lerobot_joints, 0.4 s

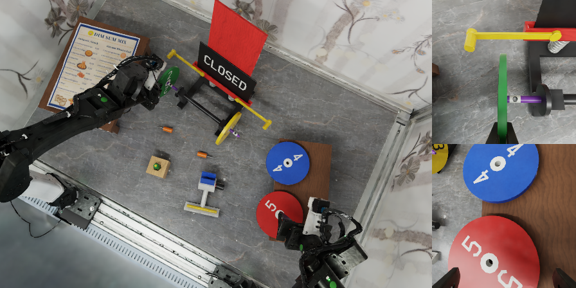R joints -26 68 51 -52 -32 -36, 260 -330 152, 48 36 -80, 34 -92 -21, 88. L joints -15 96 61 -14 -3 -5, 424 202 118, 63 -12 -77, -18 -98 0, 7. Camera 203 -118 1022, 16 9 -98, 46 -89 -1
{"right_j1.pos": -25.9, "right_j2.pos": 68.0, "right_j3.pos": 50.6, "right_j4.pos": -52.3, "right_j5.pos": -31.8, "right_j6.pos": -36.4, "right_grip.pos": 93, "left_j1.pos": -15.4, "left_j2.pos": 95.8, "left_j3.pos": 60.6, "left_j4.pos": -14.5, "left_j5.pos": -2.8, "left_j6.pos": -5.3, "left_grip.pos": 8}

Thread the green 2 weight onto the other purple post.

{"right_j1.pos": -25.9, "right_j2.pos": 68.0, "right_j3.pos": 50.6, "right_j4.pos": -52.3, "right_j5.pos": -31.8, "right_j6.pos": -36.4, "right_grip.pos": 93, "left_j1.pos": -16.5, "left_j2.pos": 95.9, "left_j3.pos": 60.8, "left_j4.pos": -14.9, "left_j5.pos": -3.8, "left_j6.pos": -6.4, "left_grip.pos": 0}
